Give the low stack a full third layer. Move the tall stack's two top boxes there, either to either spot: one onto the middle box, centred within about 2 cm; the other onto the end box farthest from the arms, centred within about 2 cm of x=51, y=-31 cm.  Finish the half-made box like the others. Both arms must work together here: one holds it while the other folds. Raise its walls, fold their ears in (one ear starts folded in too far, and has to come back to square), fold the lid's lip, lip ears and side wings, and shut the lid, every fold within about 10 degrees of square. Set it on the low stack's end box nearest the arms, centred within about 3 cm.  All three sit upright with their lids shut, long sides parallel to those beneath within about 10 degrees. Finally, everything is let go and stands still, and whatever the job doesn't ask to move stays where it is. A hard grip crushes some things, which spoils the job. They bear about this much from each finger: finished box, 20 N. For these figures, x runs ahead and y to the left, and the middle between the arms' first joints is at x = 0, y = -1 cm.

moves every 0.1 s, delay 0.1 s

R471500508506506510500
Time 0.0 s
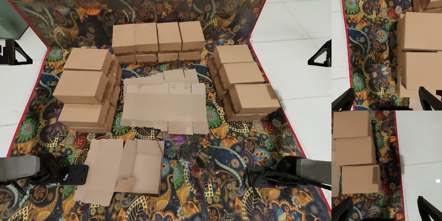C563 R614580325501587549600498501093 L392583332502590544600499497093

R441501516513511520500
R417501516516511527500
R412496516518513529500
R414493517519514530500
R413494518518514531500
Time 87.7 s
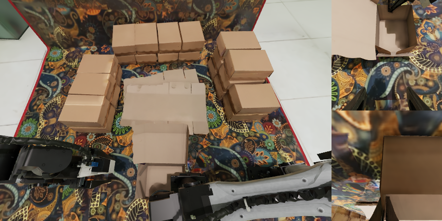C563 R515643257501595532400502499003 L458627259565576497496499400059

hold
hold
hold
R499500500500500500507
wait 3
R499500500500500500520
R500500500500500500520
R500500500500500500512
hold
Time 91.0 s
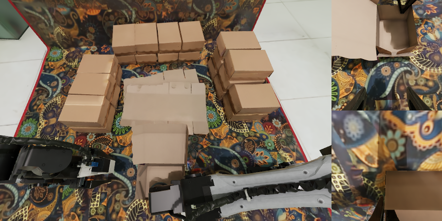C563 R515645246501600498400501500002 L458627259565576497496500400059

hold
hold
hold
R500500500500500500506
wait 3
L508501498500498494500
L515502497499496488500
L520504495499495483495
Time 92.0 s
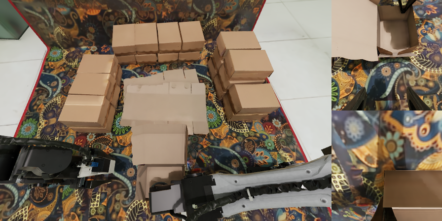C563 R515645246501600498400501499002 L459627258567574498496500400059

L523502496498494480495
L526506490497494477494
L528511485496494475494
L526519484497497484494
L526520488497497492494
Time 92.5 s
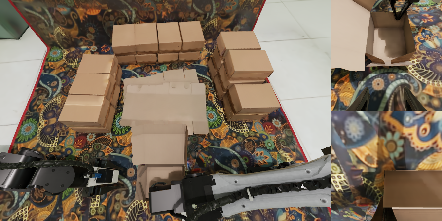C563 R515645246501600498400501499002 L464639251577564496495500400049

L525510494497497495494
L518507497498498499494
L511507498499499504494
L511504499499499506494
L515501498498500506500
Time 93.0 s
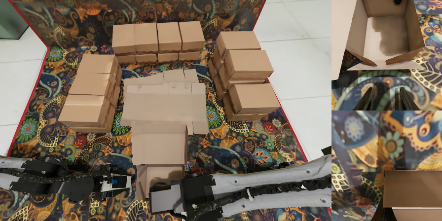C563 R515645246501600498400501499002 L468647251571570499497501400039

L518496498498500503500
L517495499
L516494498498500501500
L515493499
L514493499
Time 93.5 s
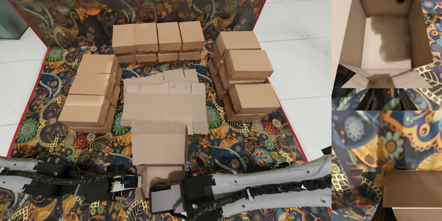C563 R515645246501600498400501499002 L474647251567574500499501400037

L511495500
L508496499
L510495499
L512494498499501500500
L512494499
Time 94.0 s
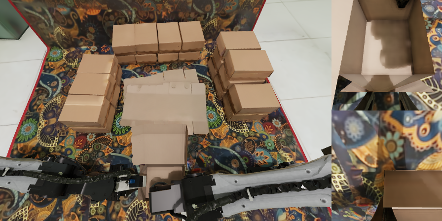C563 R515645246501600498400501499002 L477647251566575500499501400037

L509494499
L504496499
hold
hold
hold
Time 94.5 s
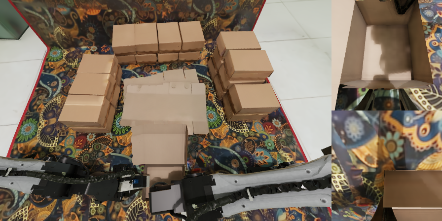C563 R515645246501600498400501499002 L479646251566575500499500400037

hold
hold
hold
hold
hold
L502499500
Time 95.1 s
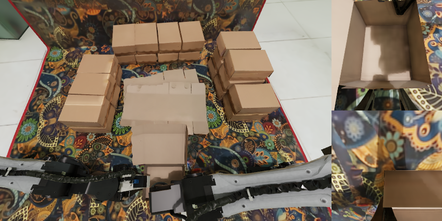C563 R515645246501600498400501499002 L479645250566575499498500400037

L504499501
L505499501
L505499500
L503499500
L502499500
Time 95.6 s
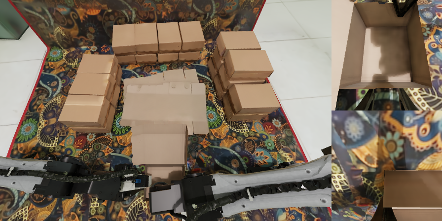C563 R515645246501600498400501499002 L480645251566575499498499400037

hold
hold
L487501501500499502500
L474502502501499504500
L463501503502499504508
L456505504503500506508
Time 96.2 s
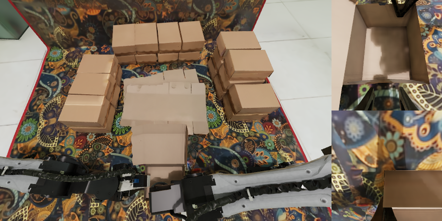C563 R515645246501600498400501499002 L478643251566575498498499400038

L454505514510501506511
L455501523517502505506
L465503521516501505500
L476502525519502504500
L484502529522502503500
